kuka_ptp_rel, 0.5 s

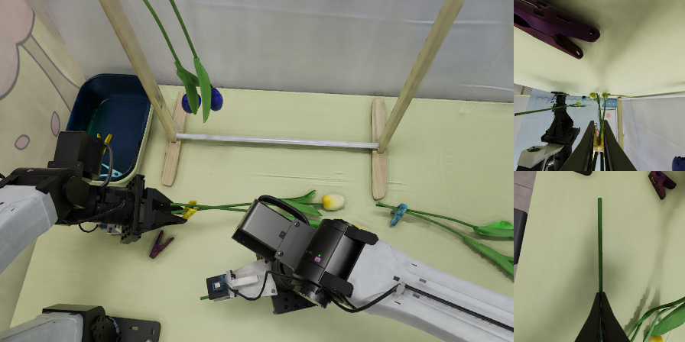R joints 65 95 67 -47 -12 -41, 115 21 83, -9 31 -95, 95 30 0, 3. L joints 3 77 38 -46 52 -100, 212 188 85, 9 -78 -62, 99 16 -5, 14. Camera 60 -2 715, 36 9 -93, 10 -99 -6

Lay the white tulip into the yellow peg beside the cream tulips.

R: PTP_REL {A1 -8.11, A2 0.97, A3 3.45, A4 8.61, A5 -5.81, A6 6.79}
R: GRIP(0.0)
L: GRIP(8.7)
